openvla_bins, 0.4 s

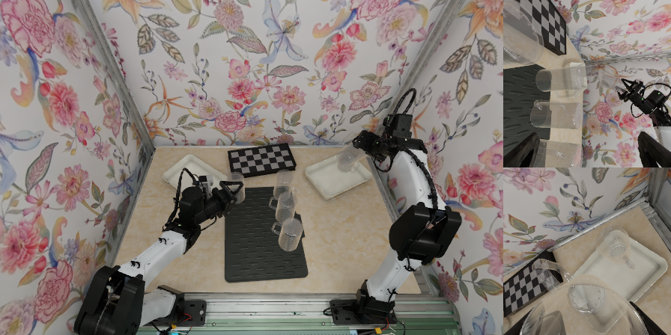R 421 -82 891, -9 -12 99, 87 48 13, 73. L -52 86 815, 72 -38 58, 26 -63 -73, 91. Camera 901, 0 -64 -77

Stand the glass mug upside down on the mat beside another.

64 151 109 146 68 164 88 143 122 118 125 152 122 255
